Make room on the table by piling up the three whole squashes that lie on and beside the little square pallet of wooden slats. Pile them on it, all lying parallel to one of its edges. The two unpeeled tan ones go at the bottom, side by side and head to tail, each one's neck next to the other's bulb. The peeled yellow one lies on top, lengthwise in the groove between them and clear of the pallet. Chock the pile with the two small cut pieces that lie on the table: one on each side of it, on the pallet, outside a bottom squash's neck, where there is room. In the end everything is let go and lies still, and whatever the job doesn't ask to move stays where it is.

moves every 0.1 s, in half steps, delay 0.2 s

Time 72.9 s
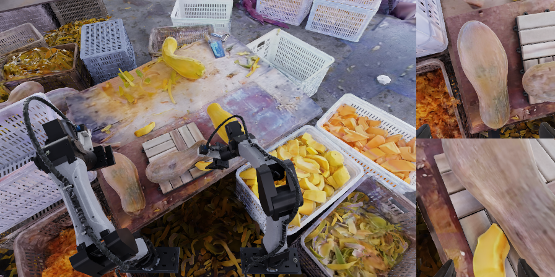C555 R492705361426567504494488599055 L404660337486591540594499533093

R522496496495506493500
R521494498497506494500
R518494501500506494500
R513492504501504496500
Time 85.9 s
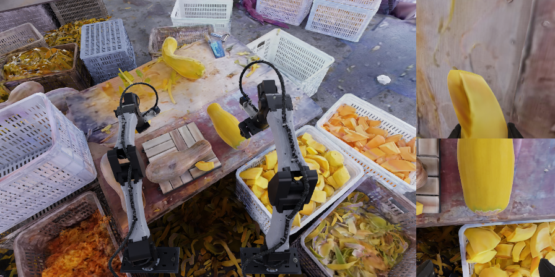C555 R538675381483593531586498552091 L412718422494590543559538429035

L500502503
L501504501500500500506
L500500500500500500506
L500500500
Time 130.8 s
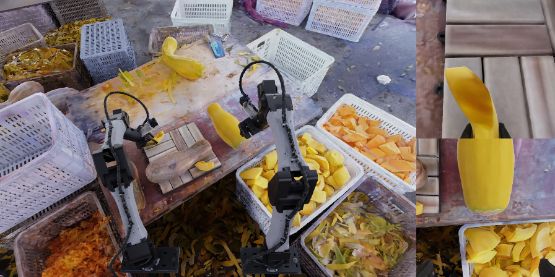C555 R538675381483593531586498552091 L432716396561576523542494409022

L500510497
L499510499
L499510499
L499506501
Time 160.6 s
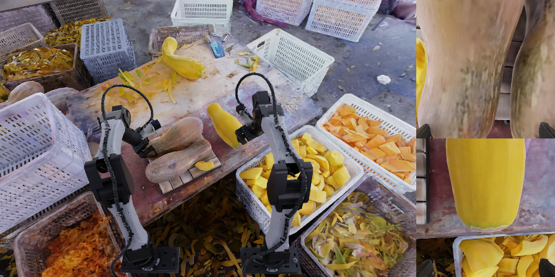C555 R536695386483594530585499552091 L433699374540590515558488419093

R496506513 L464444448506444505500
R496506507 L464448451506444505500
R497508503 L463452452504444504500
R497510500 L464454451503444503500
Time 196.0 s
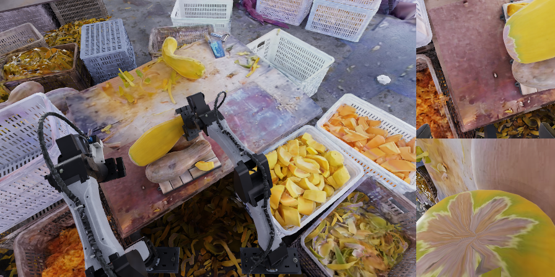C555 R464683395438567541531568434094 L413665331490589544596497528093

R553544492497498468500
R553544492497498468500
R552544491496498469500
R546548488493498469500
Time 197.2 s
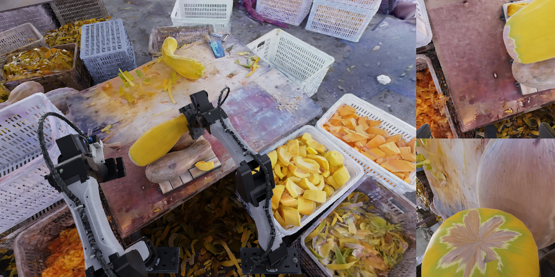C555 R470683396445572543539567438094 L413665331490589544596497528093

R502534486487500496500
R504532487487500496500
R504532487487500496500
R502530489490500496500
R501530490490500496500
R501530490490500496500
R502528491490500496500
R504528493490502496500
R504528493490502496500
R504526493490500496500
R504526493491500495500
R504526493491500495500
R504524490493500496500
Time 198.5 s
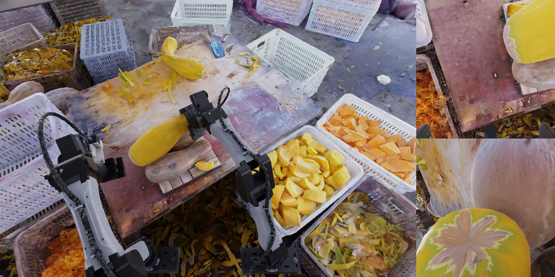C555 R470683396445572543539567437094 L413665331490589544596497528093

R505524491493500496500
R505524491493500496500
R505524491493500496500
R505524491493500496500
R505524491493500496500
R505524491493500496500
R505524491493500496500
R504524490493500496500
R504524490493500496500
R531520502491500495500
R561518513490500493500
R558518510490500493500
R581506518491504492500
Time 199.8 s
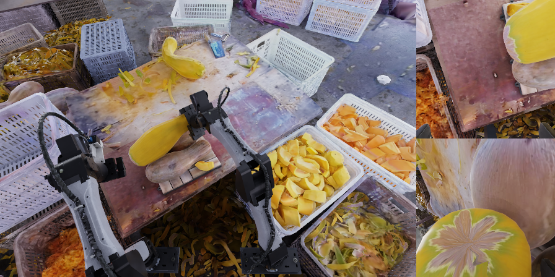C555 R470683396443572540540567437094 L413665331490589544596497528093

R604494525492510488500
R599490528497512489500
R606462529501512490500
R605428528510510493500
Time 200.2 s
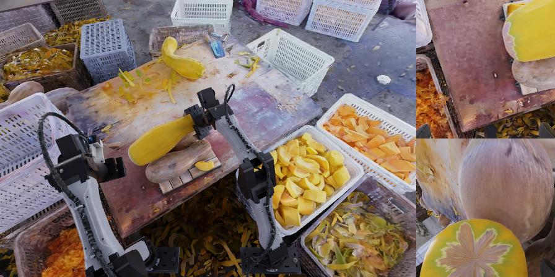C555 R479686395443576532542560432094 L413665331490589544596497528093

R596374526523504499500
R552356532536496506500
R516362533544492508500
R521358527543492510500
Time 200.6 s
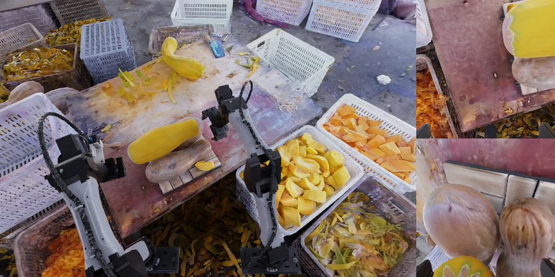C555 R498687394453585524540545421094 L413665331490589544596497528093

R510378528540492510500
R503378535544492511500
R496392537544494511500
R489406539543494510500
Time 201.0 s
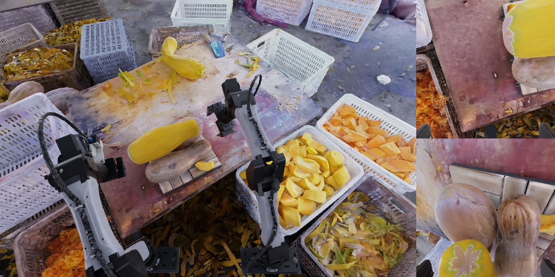C555 R501680393453585524542545421094 L413665331490589544596497528093

R488404543544494511500
R486404547546494512500
R486410544544496511500
R489426539537498510500
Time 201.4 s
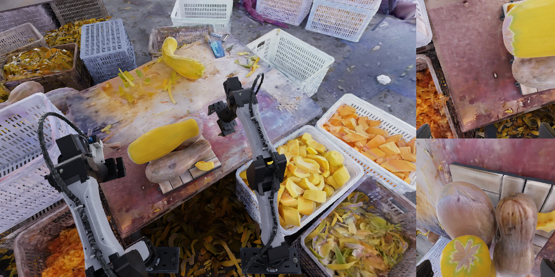C555 R501679392452585524543546422094 L413665331490589544596497528093

R491436533533500509500
R494444527526500507500
R495462523520500505500
R497482519513500504500
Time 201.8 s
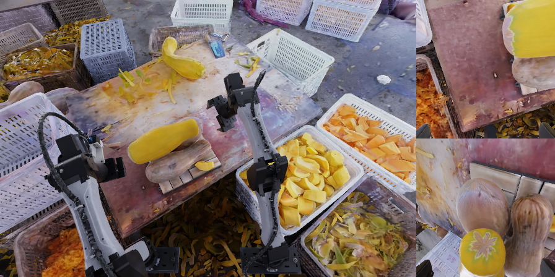C555 R500671396449580533542556429094 L413665331490589544596497528093

R498496514507500501500
R499500507
hold
hold
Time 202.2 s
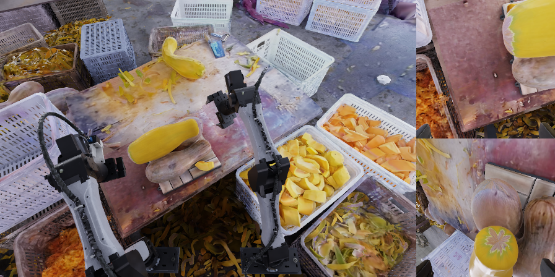C555 R499669398448577537542561432094 L413665331490589544596497528093

hold
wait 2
R503504500
R501506499
R501508499
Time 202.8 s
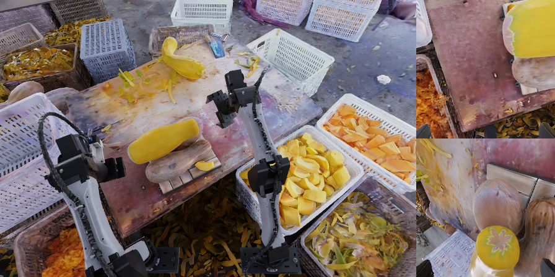C555 R499668398448576538542562433094 L413665331490589544596497528093

R501506499
R501508499
R501508499
R501508499
R501506499
R500506500
R500504500
R500504500
hold
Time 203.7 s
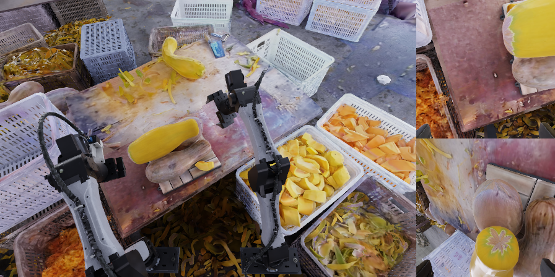C555 R499668398448577538542561433094 L413665331490589544596497528093

hold
hold
hold
hold
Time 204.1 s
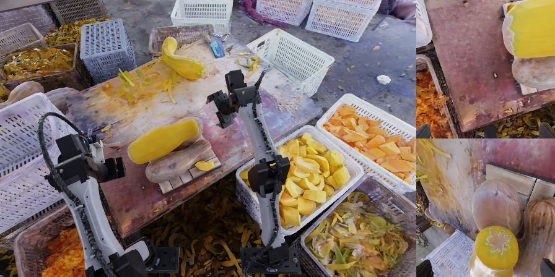C555 R499669398448577538542561433094 L413665331490589544596497528093

done
